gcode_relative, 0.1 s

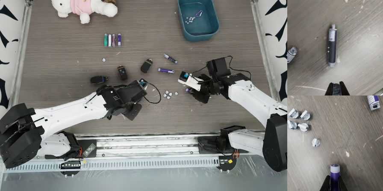R 225 -197 24, 19 37 -91, 90 -44 0, 12. L 156 60 53, 17 -20 -96, -63 -78 5, 11. Camera -44 26 861, 29 -2 -96, -3 -100 1

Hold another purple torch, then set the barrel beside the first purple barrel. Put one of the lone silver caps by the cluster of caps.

T1 G91 G1 X2.7 Y1.2 Z12.1 A0.7 B-2.7 C-0.3 S0.0
T2 G91 G1 X-0.1 Y0.0 Z-0.3 A0.3 B0.1 C-0.2 S0.0
